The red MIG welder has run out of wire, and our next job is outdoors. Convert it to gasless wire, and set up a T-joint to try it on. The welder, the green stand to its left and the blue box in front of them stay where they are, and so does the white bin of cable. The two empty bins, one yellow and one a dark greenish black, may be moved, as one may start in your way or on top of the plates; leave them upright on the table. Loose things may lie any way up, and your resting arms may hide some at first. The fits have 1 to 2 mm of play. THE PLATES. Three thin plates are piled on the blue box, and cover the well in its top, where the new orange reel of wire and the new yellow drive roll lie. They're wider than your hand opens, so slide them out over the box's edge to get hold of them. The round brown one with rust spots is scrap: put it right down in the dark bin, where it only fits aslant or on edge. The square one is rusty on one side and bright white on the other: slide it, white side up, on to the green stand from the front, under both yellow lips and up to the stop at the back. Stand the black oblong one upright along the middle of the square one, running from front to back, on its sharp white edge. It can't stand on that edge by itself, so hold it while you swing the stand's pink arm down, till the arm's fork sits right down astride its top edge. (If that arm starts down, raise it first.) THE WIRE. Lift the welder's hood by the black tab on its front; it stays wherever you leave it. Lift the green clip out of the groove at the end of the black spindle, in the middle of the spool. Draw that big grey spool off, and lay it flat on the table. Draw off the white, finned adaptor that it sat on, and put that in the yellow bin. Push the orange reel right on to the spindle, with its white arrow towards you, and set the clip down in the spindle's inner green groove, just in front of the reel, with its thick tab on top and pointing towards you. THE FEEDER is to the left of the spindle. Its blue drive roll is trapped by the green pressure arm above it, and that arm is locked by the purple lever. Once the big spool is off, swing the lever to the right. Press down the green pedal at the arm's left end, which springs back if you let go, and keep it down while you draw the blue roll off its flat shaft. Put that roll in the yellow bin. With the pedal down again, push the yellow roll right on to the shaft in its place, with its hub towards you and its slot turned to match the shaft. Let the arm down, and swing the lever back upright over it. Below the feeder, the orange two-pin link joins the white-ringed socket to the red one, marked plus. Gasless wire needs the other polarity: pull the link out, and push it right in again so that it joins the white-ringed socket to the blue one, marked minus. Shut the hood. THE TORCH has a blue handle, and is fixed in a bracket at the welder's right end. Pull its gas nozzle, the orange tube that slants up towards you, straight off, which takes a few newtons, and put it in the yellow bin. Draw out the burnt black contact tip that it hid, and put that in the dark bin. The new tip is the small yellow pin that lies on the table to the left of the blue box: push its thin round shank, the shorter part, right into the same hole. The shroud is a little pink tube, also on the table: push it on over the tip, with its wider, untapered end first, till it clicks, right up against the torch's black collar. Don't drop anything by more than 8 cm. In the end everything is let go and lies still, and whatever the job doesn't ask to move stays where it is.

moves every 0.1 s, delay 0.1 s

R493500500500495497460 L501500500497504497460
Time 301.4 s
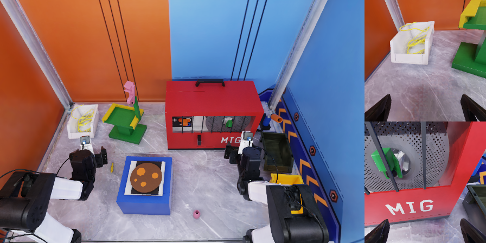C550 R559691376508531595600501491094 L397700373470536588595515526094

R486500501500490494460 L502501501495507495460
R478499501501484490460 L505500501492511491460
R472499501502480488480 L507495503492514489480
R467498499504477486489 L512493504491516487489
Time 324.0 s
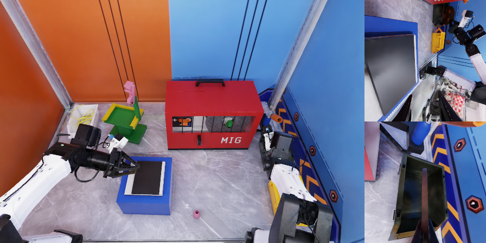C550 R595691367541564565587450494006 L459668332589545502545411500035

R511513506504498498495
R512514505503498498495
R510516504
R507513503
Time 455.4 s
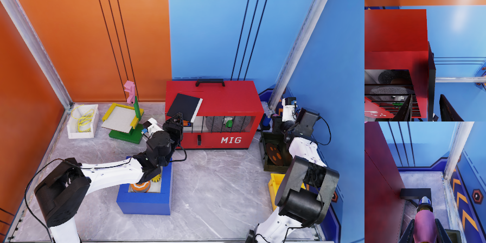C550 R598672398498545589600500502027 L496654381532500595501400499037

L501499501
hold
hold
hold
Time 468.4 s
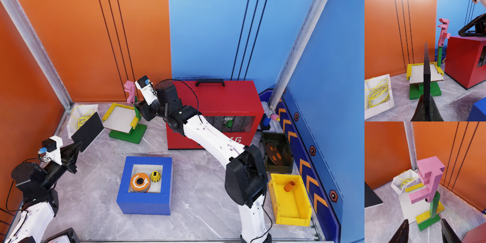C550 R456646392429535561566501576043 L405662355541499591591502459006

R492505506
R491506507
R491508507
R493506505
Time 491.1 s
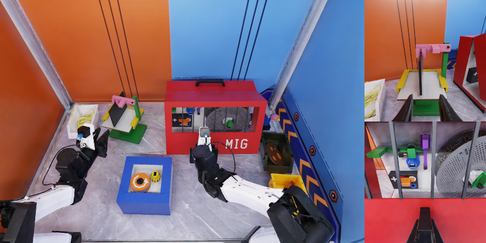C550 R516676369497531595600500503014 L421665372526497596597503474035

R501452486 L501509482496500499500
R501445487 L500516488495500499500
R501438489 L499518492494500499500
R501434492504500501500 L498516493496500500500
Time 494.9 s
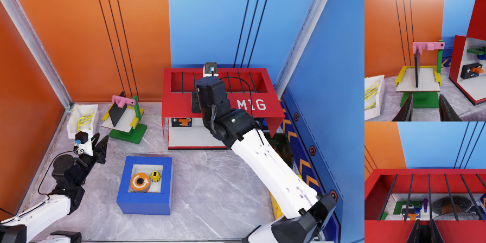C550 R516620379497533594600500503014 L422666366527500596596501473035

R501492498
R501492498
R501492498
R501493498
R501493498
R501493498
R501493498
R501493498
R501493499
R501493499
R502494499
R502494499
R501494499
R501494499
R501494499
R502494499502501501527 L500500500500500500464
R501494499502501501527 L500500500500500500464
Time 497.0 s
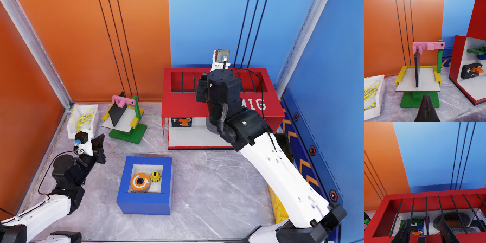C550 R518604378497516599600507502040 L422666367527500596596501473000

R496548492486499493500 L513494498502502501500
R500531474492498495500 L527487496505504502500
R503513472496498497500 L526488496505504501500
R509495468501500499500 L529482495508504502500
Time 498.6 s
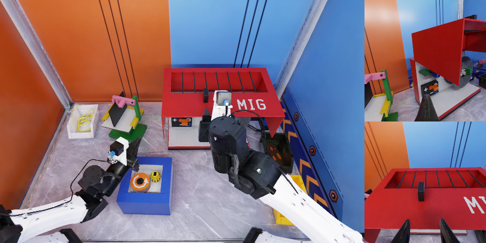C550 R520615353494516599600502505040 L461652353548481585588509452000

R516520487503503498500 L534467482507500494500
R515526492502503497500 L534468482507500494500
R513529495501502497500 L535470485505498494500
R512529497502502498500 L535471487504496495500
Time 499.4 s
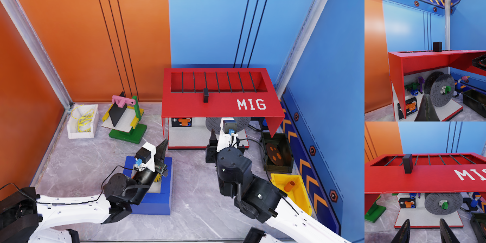C550 R527633347498512599600501502040 L487639343548469583587504451000

R508530499502499499500 L524492511498486499500
R507530499503498500500 L521496517497484499500
R507529499503498499500 L519498516497485500500
R506530498502497499500 L517500520497486501500
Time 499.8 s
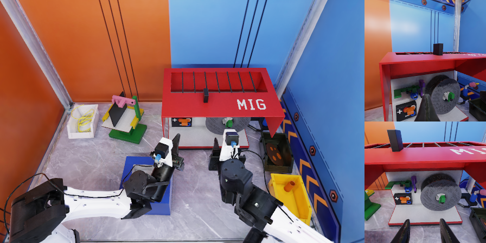C550 R530645347499510599600501501040 L496638348535470589593500463000

R503530499503496500500 L513498524497487502500
R502525499502496499500 L510495521498490501500
R499528505499497497500 L509493518498494502500
R495528510496497495500 L506494518498496504500
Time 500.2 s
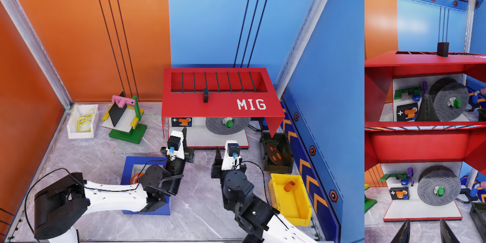C550 R533656346498508600600501502040 L500637354524471593596497474000

R494537514493498493500 L508491519498498505500
R494533511493498493500 L509494515498499505500
R495533511493498494500 L511497513498500506500
R497533512493498494500 L513499511498502506500
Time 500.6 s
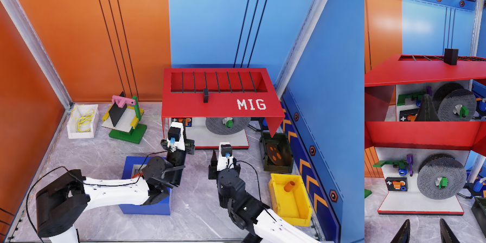C550 R531667351498516599600495502040 L499634359520471594597496478000

R499537515493498494500 L514498512499502505500
R498541516491498494500 L512498509499502505500
R497542517491498494500 L513499505499503504500
R496529513494498496500 L512501502499504504500
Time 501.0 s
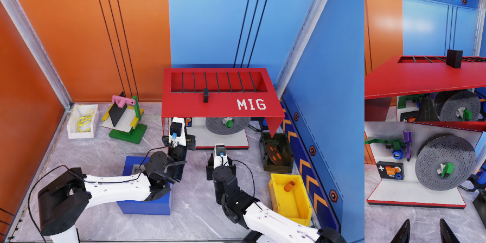C550 R532680356501525597599488502040 L499633362519472594598497480000

R496525516496498498500 L512500501499504504500
R495525519496499499500 L512500501500504504500
R492526526496499499500 L511499501500503504500
R488522530 L509499501500503503500
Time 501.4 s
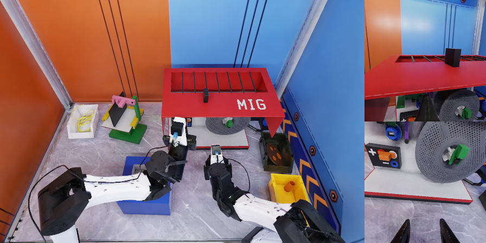C550 R531692361503533594599484502040 L500633362520473594598498478000

R480507538503499503500 L506501501500502503500
R475497543507499505500 L504502500
R479491533507499504500
R478489531508499505500
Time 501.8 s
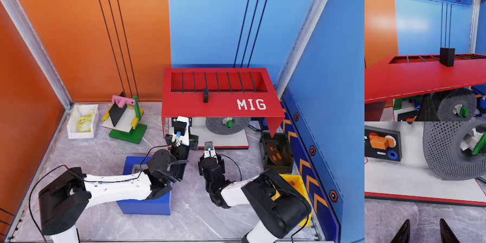C550 R526700370503535593599484503040 L502633362524474594597501476000

R475489531508498505500 L499498500
R472491534508498504500 L498498500
R469490534508498505500 L498498500
R467486532509499505500 L498499500
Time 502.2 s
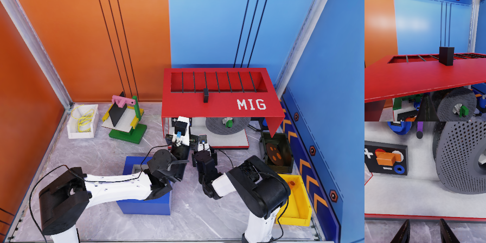C550 R521699379502530595599488502040 L503634362524474594597501476000

R465484531510499506500 L499499500
R474487523508500504500 L499498500
R480489518507500504500
R483489515506501503500
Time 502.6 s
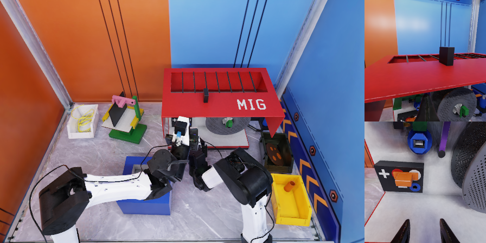C550 R510696389498520598600494503040 L503634362524474594597501476000

R482489515506501503500
R482490513505500503500
R486492511504500502500
R491494507
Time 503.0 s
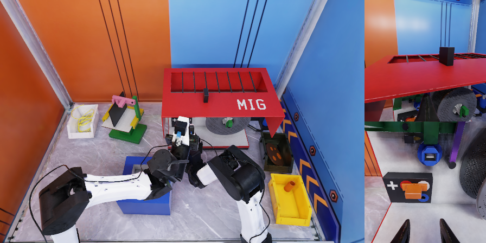C550 R505694392497515599600497503040 L503634362524474594597501476000

R492495506
R491495506501501501500
R490496507
R490497507501501501500
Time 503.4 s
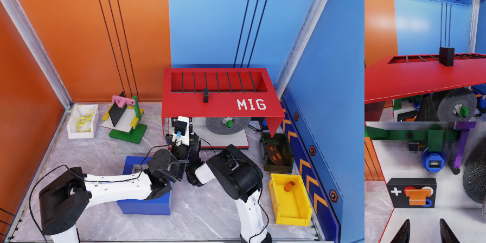C550 R503692394497512599600499503040 L503633362524474594597501476000

R490498506501500501500
R493499505
R495499503
R496499503
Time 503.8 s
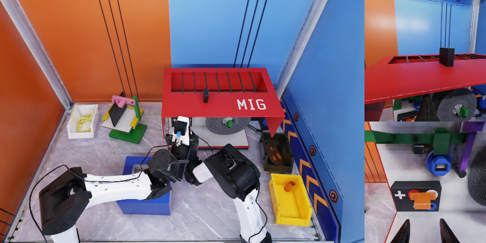C550 R501691395497510599600500503040 L503633362524474593597501476000

R496499503
R496499502
R496499502
R497500502
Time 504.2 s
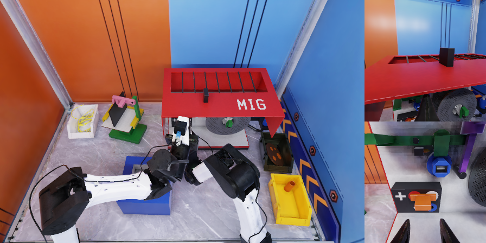C550 R501691396497509600600501503040 L503633362524473593597501476000

R498502501
R500504500
R500505500
R500505500
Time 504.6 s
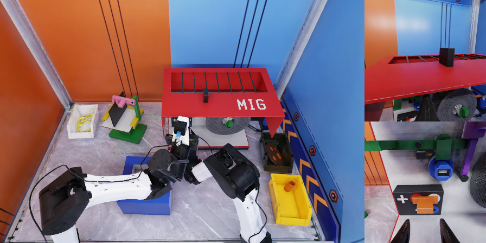C550 R500690396497509600600501503040 L503633362524473593597501476000

R500503500
hold
hold
hold
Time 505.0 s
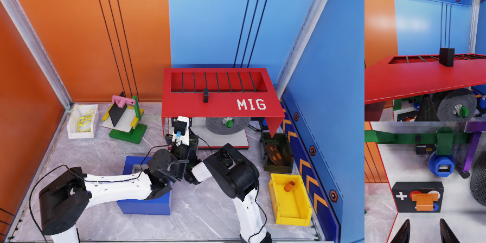C550 R500691396497511599600500503040 L503633362524473593597501476000

hold
R501499508 L499491501
R502500516501501500500 L499481502
R502501523 L499472505
R502505524 L498469507
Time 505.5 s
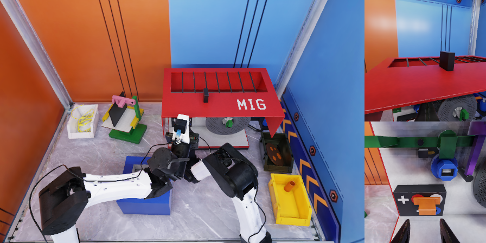C550 R499690398497509600600501502040 L503630363523473593597500476000

R504506523 L497468510
R502505520 L497464511
R500504513 L497460512
R500503507 L497461512501503498500
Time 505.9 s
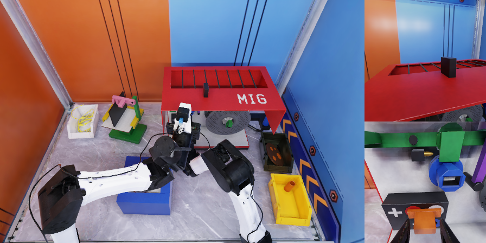C550 R500691405500509600600502500040 L503624367521475594598503479000

R500503503 L498470507501503498500
R501503502 L499474506501504498500
R501503502 L500477504501504497500
R501502502 L501476505501504497500
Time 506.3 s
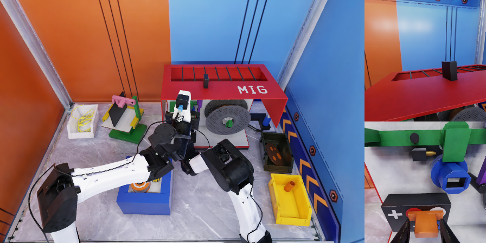C550 R499692406499509600600501501040 L502618371520475595598503480000

R501502502 L501477504501504496500
R501502501 L501480502502504496500
L503483502502504496500
L503485502502504497500
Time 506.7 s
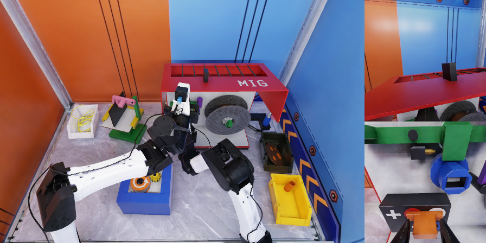C550 R500692406498510599600501502040 L501614374520476595598503480000

L503484503502504496500
L504483504502505496500
L504485502502504496500
L504487500502504496500
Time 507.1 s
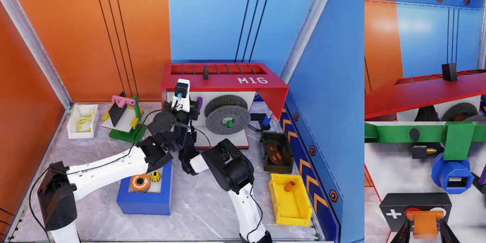C550 R500692406498510599600500502040 L501612376520476595598504480000

L504490498502504496500
L504491497502504496500
L504491497502504496500
L504491497502504497500
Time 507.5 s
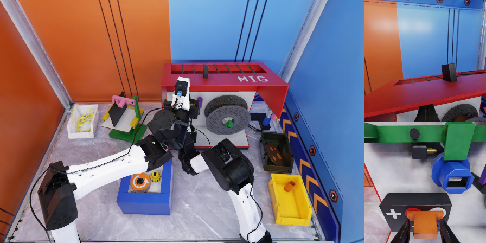C550 R500692406498510599600500502040 L501611376520476595598503480000

L504491497502504497500
L503493498502503498500
L502495498502502498500
L501497499
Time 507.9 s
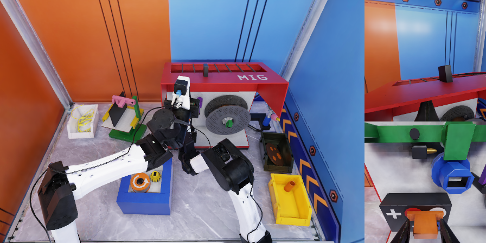C550 R500692406498510599600500502040 L502610376522475594597502477000

L499498499
hold
hold
hold
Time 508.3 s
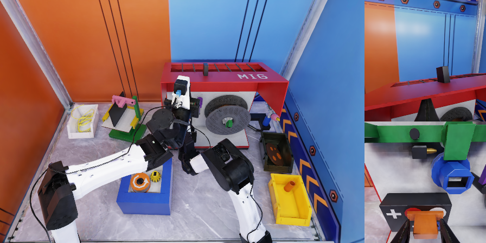C550 R500692406498510599600500502040 L502609375523474594597501476000

hold
L499502501
L499503501
L500503501
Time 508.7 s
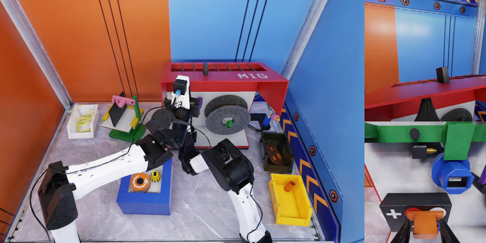C550 R500692406498510599600500502040 L502608375523473593597500476000

L500503501
R500500500500500500476 L500503501
R500500500500500500476 L499503501
R500500500500500500487 L499503501
R501500500500500500490 L500503501
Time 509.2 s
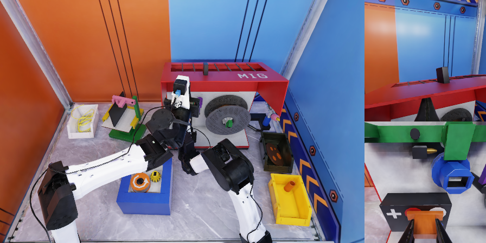C550 R500692406498510599600500502027 L502608375523473593597500476000

R501500500500500500490 L500503501
R501500500500500500490 L500503501
L500503501
L500503501
L500503501
L500503501
L500503501
L500503500
L500502500
L500502500
L501502500
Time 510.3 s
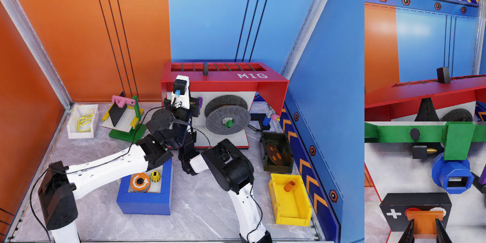C550 R500692406498510599600500502027 L502608375523473594597500476000

L501502500
L501502500
L501502500
L501502500
R499500495 L501502500
R498500489 L501502500
R497500485 L501502500
R497500482 L501502500
R500500486 L501502500
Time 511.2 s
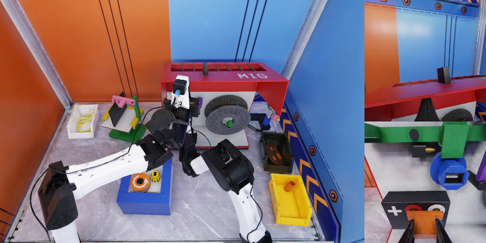C550 R500692405497508600600501503027 L502608375522473594597500477000

R500500486 L501502500
R499499487 L501502500
R499499486 L501502500
R499499489 L501502500
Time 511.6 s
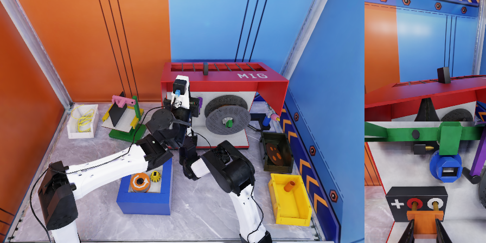C550 R500693401497509600600501503027 L502608375522473594597500477000

R499496490 L501502500
R498490490 L501502500
R497488489
R496485491502501502490
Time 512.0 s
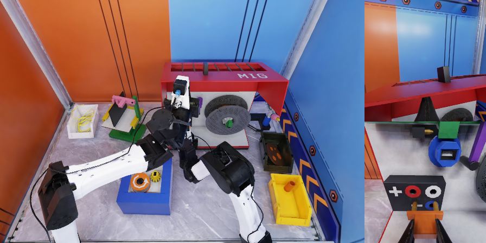C550 R501697399497512599600498503027 L502609375522473594597500477000

R496481495503501503490
R497480497503501503490
R497481497503501503490
R497483497503501503490
